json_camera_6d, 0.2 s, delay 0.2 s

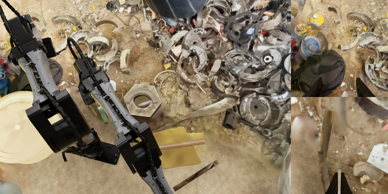R -201 -5 964, -24 17 96, 87 -40 29, 7. L -371 -170 880, -24 -23 94, 94 -30 16, 56. Camera 928, 0 -38 -93
{"right": {"position": [-0.201, -0.005, 0.964], "rotation": [-0.429, -0.902, 0.058, 0.872, -0.396, 0.287], "gripper": 0.007}, "left": {"position": [-0.371, -0.170, 0.880], "rotation": [-0.250, -0.925, -0.287, 0.939, -0.304, 0.161], "gripper": 0.056}}

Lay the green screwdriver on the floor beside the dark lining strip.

{"right": {"position": [-0.200, 0.011, 0.988], "rotation": [-0.563, -0.823, 0.075, 0.786, -0.506, 0.354], "gripper": 0.019}, "left": {"position": [-0.371, -0.170, 0.881], "rotation": [-0.250, -0.925, -0.288, 0.939, -0.304, 0.161], "gripper": 0.056}}
